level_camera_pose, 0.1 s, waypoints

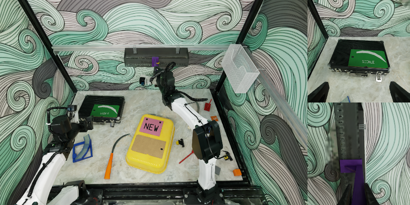R 12 537 695, -28 2 96, 2 -100 3, 16. L -383 680 461, -1 42 91, 100 1 1, 91. Camera 908, 0 77 64, 100 0 0
R503634424472502596502400503016 L404670365499542591600501501091

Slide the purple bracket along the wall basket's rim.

R503636423472507596500400507000
